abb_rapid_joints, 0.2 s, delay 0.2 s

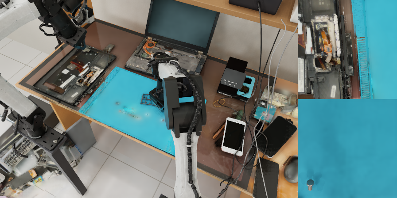R joints 38 128 99 -61 0 56, 335 -50 16, -1 0 -100, -31 -95 0, 3. L joints -8 79 86 -76 -3 -6, 288 278 244, 36 0 -93, -3 -100 -2, 17. Camera -178 -288 809, 53 31 -79, 51 -86 0
T_ROB_R: MoveAbsJ [38.0,128.5,98.9,-61.0,-0.1,56.0], vmax, fine, tool0;
T_ROB_R: g_MoveTo 2.7;
T_ROB_L: MoveAbsJ [-8.2,78.8,85.8,-76.4,-3.1,-5.6], vmax, fine, tool0;
T_ROB_L: g_MoveTo 17.0;

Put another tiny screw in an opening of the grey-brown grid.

T_ROB_R: MoveAbsJ [40.4,132.6,114.2,-69.8,0.1,47.7], vmax, fine, tool0;
T_ROB_R: g_MoveTo 0.0;
T_ROB_L: g_MoveTo 17.8;
